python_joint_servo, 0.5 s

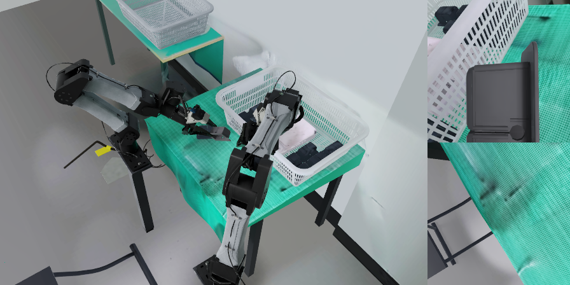R joints 32 108 108 -87 -30 -21, 258 -53 224, -23 45 -86, 75 -49 -45, 63. L joints -23 53 15 12 22 36, 249 138 136, 62 -66 -41, -78 -49 -39, 34. Camera -263 -656 1124, 37 56 -74, 84 -55 0
right.servo_j([0.553, 1.881, 1.881, -1.526, -0.523, -0.364])
right.gripper.move(0.063)
left.servo_j([-0.399, 0.924, 0.258, 0.202, 0.376, 0.626])
left.gripper.move(0.034)

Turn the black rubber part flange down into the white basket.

right.gripper.move(0.064)
left.servo_j([-0.644, 1.112, 0.263, 0.507, 0.195, 0.763])
left.gripper.move(0.029)
